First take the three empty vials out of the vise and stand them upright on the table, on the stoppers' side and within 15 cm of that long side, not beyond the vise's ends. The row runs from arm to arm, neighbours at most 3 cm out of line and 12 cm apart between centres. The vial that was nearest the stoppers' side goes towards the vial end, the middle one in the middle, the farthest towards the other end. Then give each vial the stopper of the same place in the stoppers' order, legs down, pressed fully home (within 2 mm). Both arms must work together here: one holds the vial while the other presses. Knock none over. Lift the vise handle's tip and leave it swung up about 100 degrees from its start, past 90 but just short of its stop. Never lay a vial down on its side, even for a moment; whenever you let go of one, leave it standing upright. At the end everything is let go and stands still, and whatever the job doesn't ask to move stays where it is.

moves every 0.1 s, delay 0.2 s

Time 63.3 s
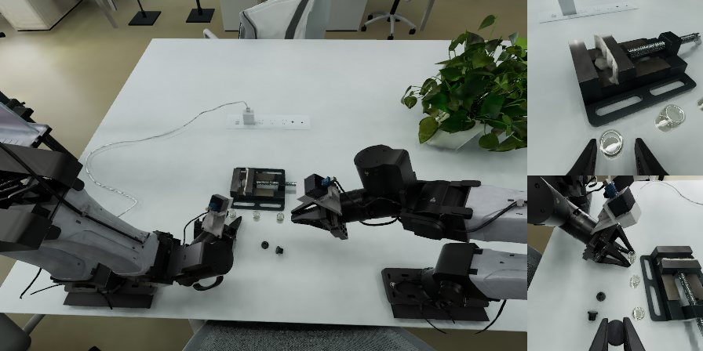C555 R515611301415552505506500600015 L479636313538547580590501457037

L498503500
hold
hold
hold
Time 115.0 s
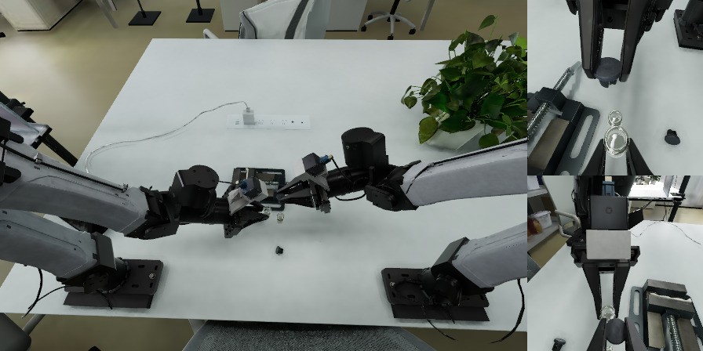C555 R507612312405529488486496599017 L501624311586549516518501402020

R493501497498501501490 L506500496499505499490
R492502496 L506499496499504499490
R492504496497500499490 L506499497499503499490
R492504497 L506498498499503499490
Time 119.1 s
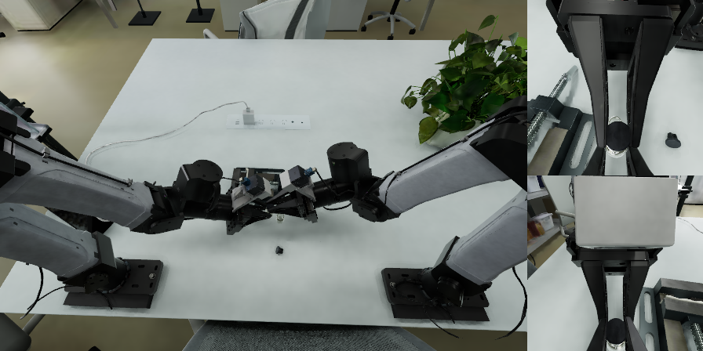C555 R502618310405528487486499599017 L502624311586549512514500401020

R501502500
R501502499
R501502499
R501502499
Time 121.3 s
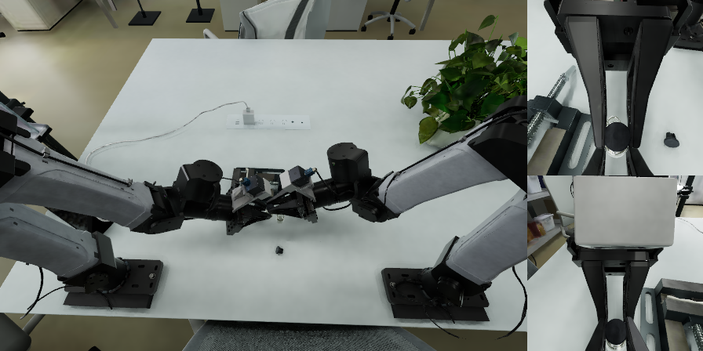C555 R503619309405529486486501599024 L502624310586549512513500401020

R498495502
R498495502
R498488502
R498481502
R498481502
R497482503503500503500 L499502500
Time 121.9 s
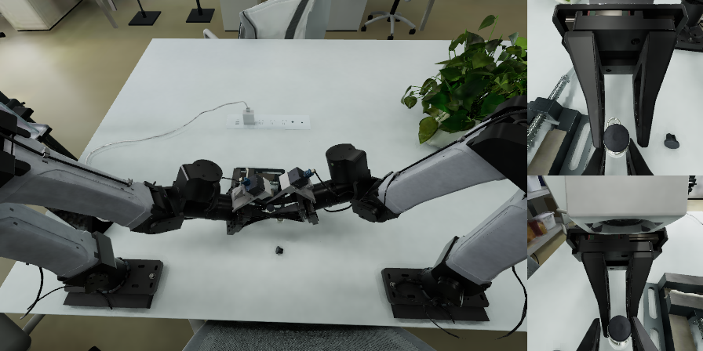C555 R503620309406531486486503599029 L502623310587548512513500401020

R496485503503499503500 L498504499
R496486503503499503500 L497505499
R496486503503499504500 L497505499
R496486503503499504500 L497505499
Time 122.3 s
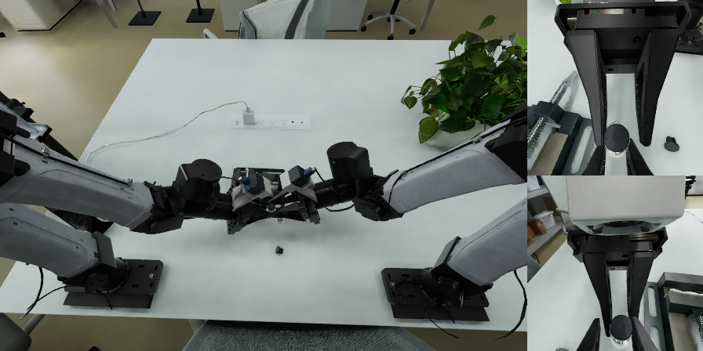C555 R504619309406532486487504599029 L503623310587547512513500401020

R496486503503499504500 L497505499
R496488502503499504500 L498504499
R497492501502499503500 L498504499
R499497500 L499503499
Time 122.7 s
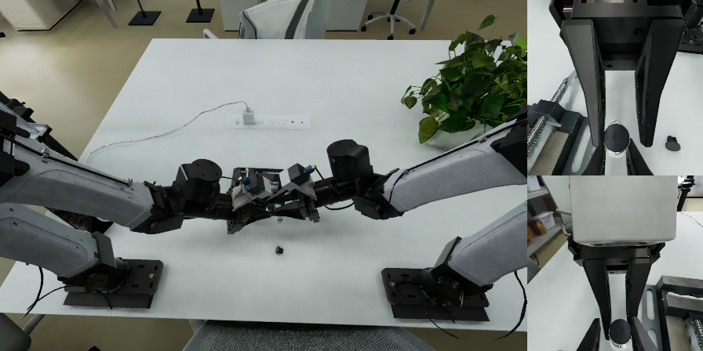C555 R503616310406530487486501599029 L503623311587548512514501401020

hold
hold
hold
hold
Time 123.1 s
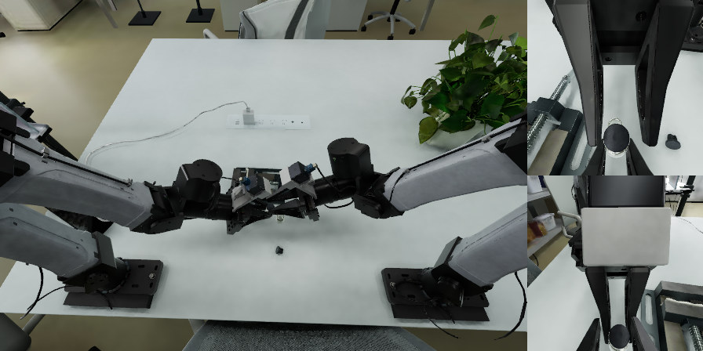C555 R503615309405529486485500599029 L502623311587549512514500401020

hold
hold
hold
hold
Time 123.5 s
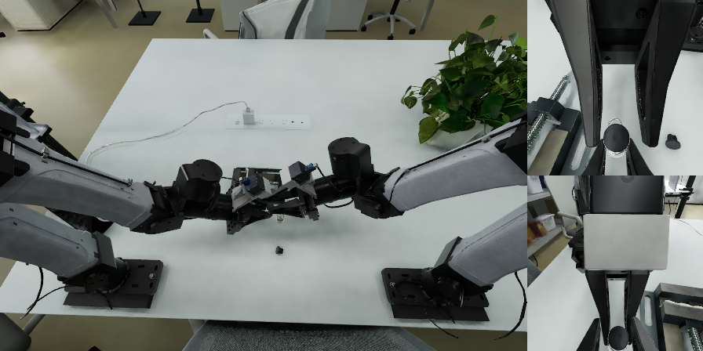C555 R502615310405529486485500599029 L502623311587549512514500401020

R500502500500500499471
R500502500500500499471
R500502500500500499489
hold
R501502500
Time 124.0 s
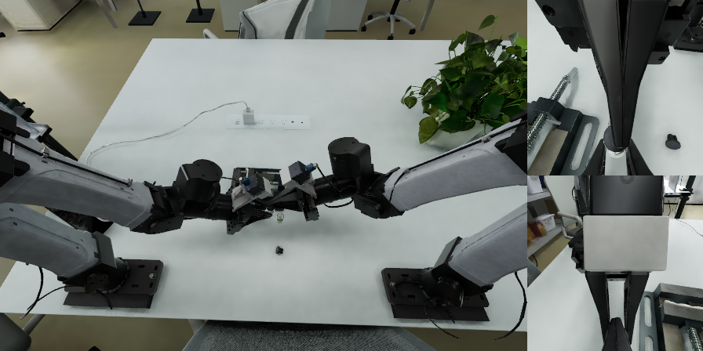C555 R502615310405528486485500599000 L502623311587549512514500401020

R501502500
R500505500
R499507501501500501500
R499510501
R499512502
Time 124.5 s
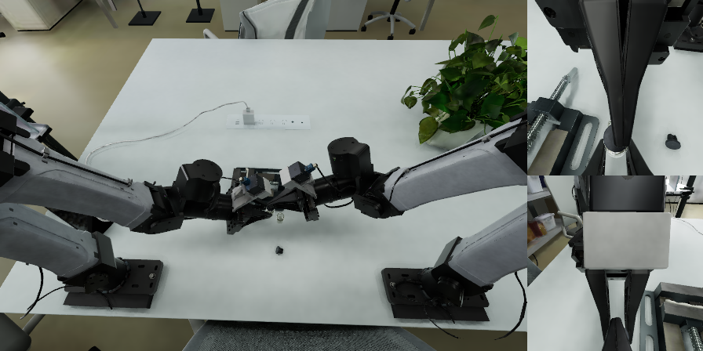C555 R502616310405529486485500599000 L502623311587549512514500401020

R500509500501501501500
R502509499499501499500 L500497500
R504503498498501498500 L501496500
R505498497497501496500 L501496500
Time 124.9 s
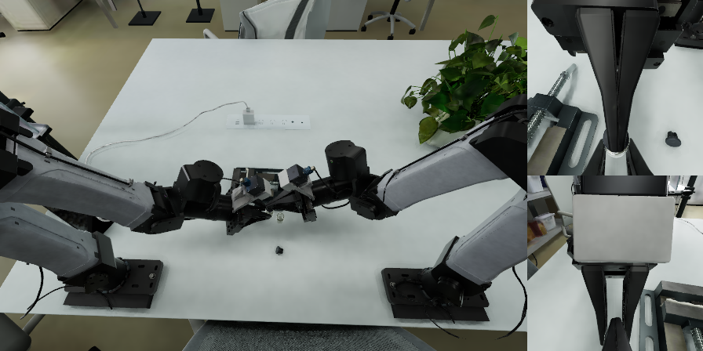C555 R502618310405528486485499599000 L502625310586550512514500401020

R511493496497500497500 L501496500
R516488496497500497500 L501496500
R528491495498499495500 L500497500
R540498493497499491500 L500498500
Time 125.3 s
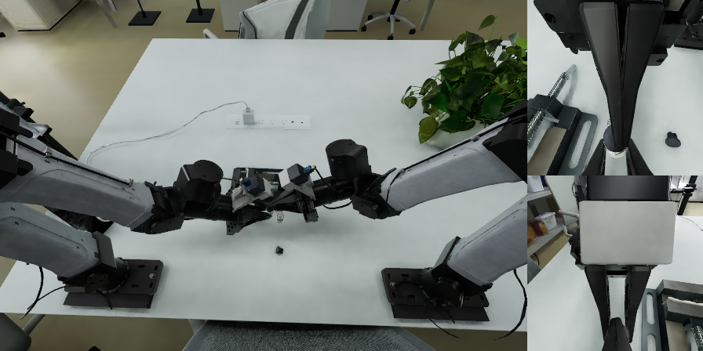C555 R503616309406529485485500599000 L502624310586550512514500401020

R534506490496499492500
R531516484494500485500
R528524481493503478500
R529520482495506473500 L499499502500495500490
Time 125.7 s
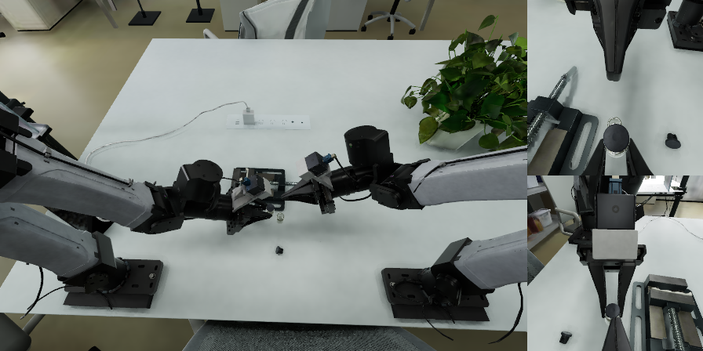C555 R512611311407534488487499599000 L502624310586549512514500401020

R528513487499508471500 L498499505501491499490
R525509488500509469500 L495499510501482499490
R526511488500509467500 L493498514501476499490
R527512487499510466500 L491498515500471500490
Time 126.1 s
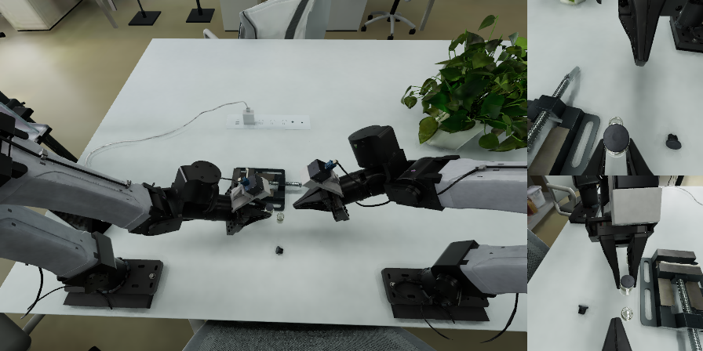C555 R518612307416554493492502600000 L502624310586548517519501402020

R529511488499510466500 L489498517500468499490
R528508489499510469500 L486501516500466500490
R527505490499510471500 L483505516500465501490
R517499492499508479500 L481505516501465501490
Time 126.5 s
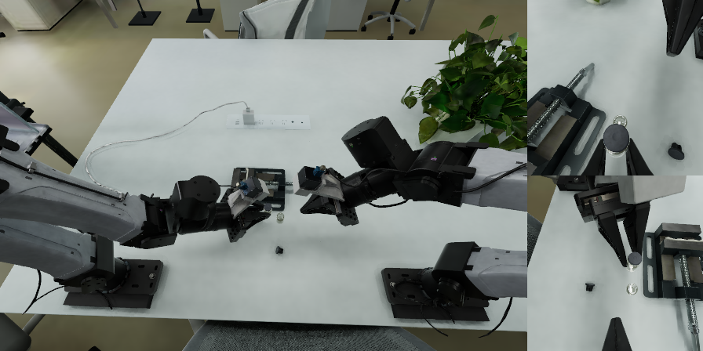C555 R522611303434575498498501600000 L500623310580548535540501408020

R507492494500505486500 L479506516501465502490
R504495497500504492500 L477507516501466503490
R504500499499504494500 L478508515501466504490
R506505499499504495500 L479506514501466504490
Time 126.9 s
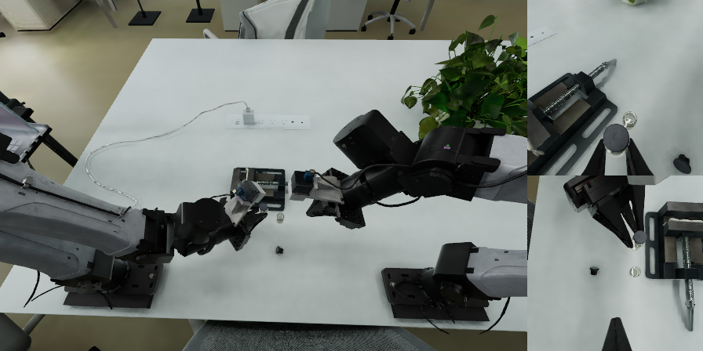C555 R523608301445583501500499600000 L497624310569548555562501421020

R505504499499503496500 L479507512502467504490
R503502500499503498500 L478510511502468505490
R502502500499502498500 L477513510503469505490
L487518508502476502490
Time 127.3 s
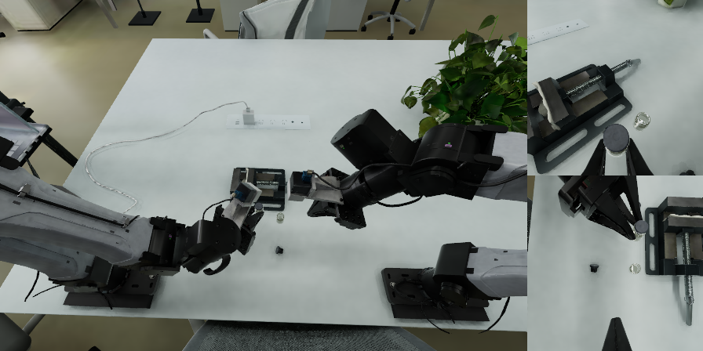C555 R524609301448585501502500600000 L495624311553548570580500440020

L494520506503483499490
L496517506503489499490
L499513505503493498490
L502509504503495497490
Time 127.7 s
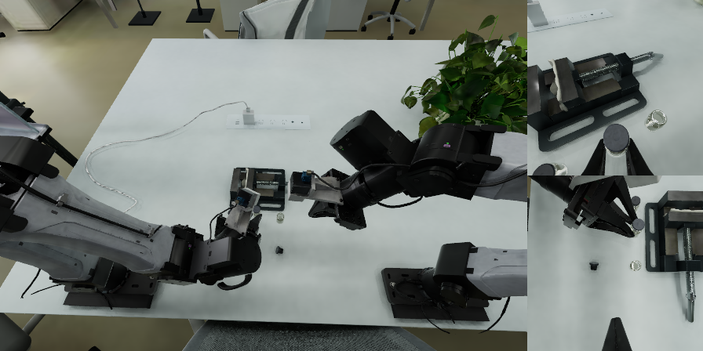C555 R525609301449586502504500600000 L494631311541550577588501453020

L502510504503496498490
L499510503504496500490
L497509503504497502490
L494509503504497503490
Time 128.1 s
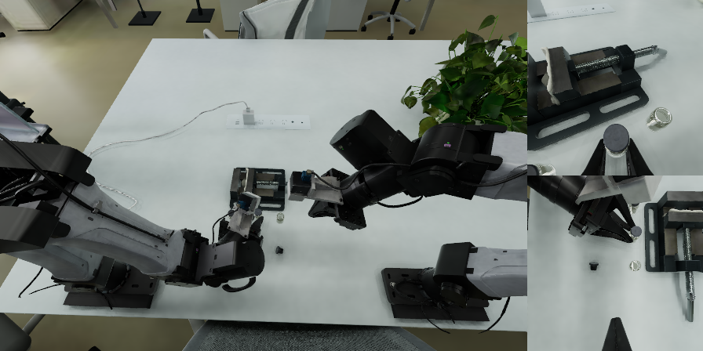C555 R525609301449586502504500600000 L495633311542548577589497454020

L491511504504496505490
L489513504504497506490
L488512505504497506490
L489509505504497506490
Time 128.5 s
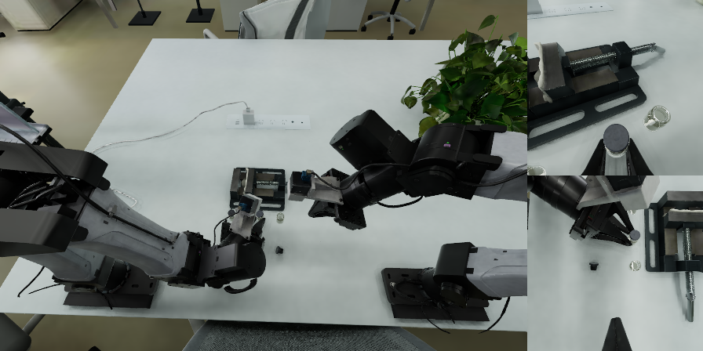C555 R525609301449586502504500600000 L496635311542548577588496453020

L491507504504497505490
L491506504504497505490
L491506504504497505490
L491506504504496506490
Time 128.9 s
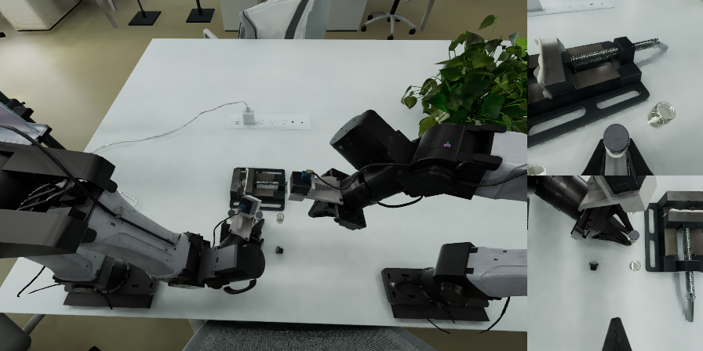C555 R525609301449586502504500600000 L496636311542548577588496453020

L492505504503497505490
L494503503502498504490
L497501502
hold
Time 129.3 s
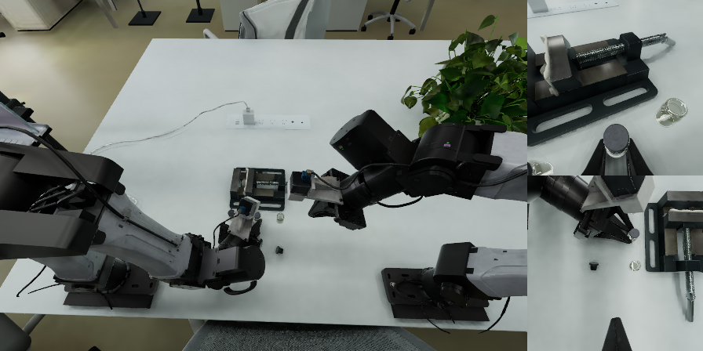C555 R525609301449586502504500600000 L494637311539548579589501455020

hold
hold
hold
hold
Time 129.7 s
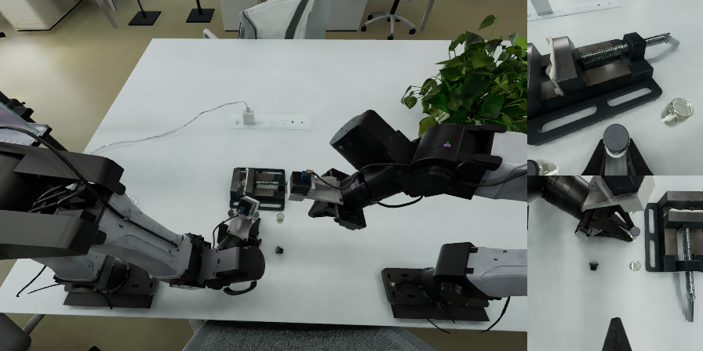C555 R525609301449586502504500600000 L493637312538547580590502456020

R500500500500500500529 L501500499500500500517
R500500500500500500529 L501500499500500500517
R500500500500500500520 L501500500500500500513
hold
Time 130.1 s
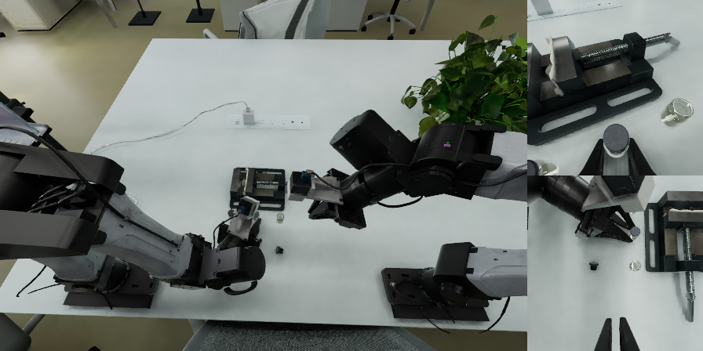C555 R525609301449586502504500600018 L493637312537548580590503456029

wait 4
L496494497500500501500
L492489494500499502500
L489483491
L489476490500499501500
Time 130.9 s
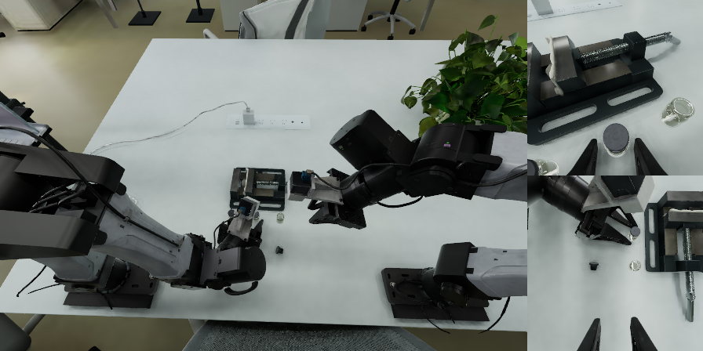C555 R525609301449586502504500600028 L493637311537548579590504456036

L487467492501498503500
L486461494501498505500
L496460503501505502500
L506463512501513498500
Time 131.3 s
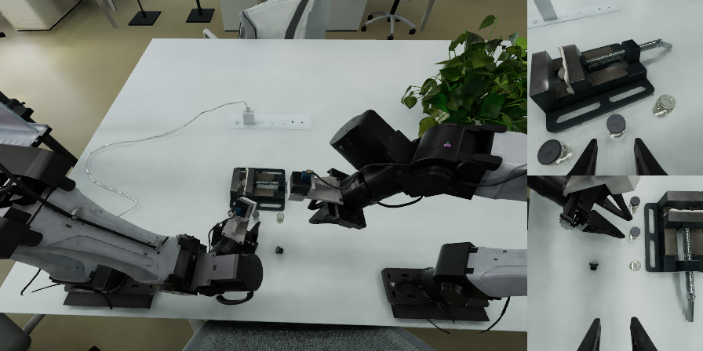C555 R525609301449586502504500600028 L491628307537549579589504455036

L508477512501514499500
R498504499500502497500 L512485518501520499500
R497508499500504493500 L518486520501527498500
R493515497500506487500 L515487530501530497500
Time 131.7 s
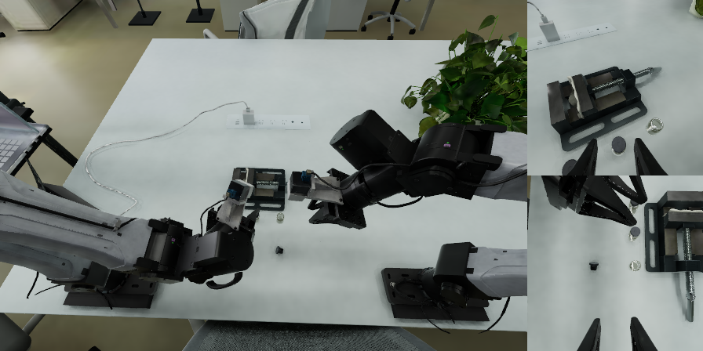C555 R525609300449586501503500600028 L492619312544547576586502449036

R493519497500509483500 L517484532501534496500
R496516499500509485500 L519485518502531496500
R499515500500510486500 L514487515502526496500
R500513499500509486500 L508490515502520497500
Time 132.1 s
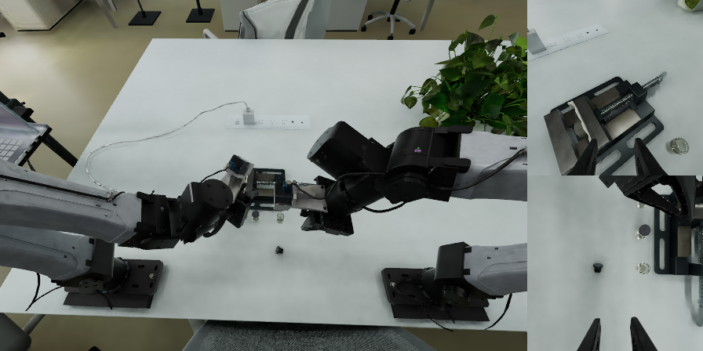C555 R520614297461592501505501600028 L491619328555550567577501436036

R497514496499508485500 L500492525502514498500
R499513496499507487500 L499493522502510498500
R497516494499508484500 L506491511503510497500
R495518491499508480500 L512487503503510496500
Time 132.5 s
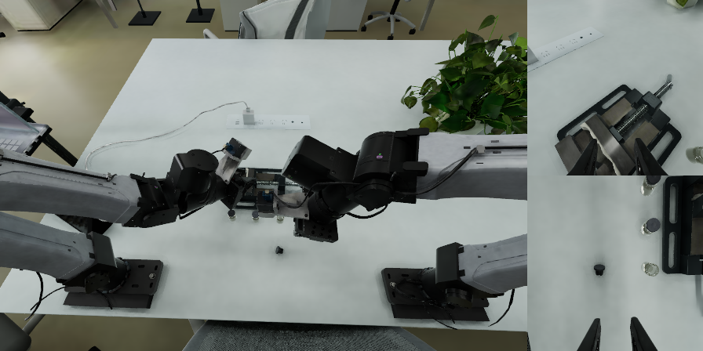C555 R517617296472596501509501600028 L488620336560553561571501429036

R496514493499506483500 L512485501504508495500
R499516495499506485500 L510485502504506495500
R503514497500506487500 L509486501503505495500
R500514496500506487500 L508487501503505495500
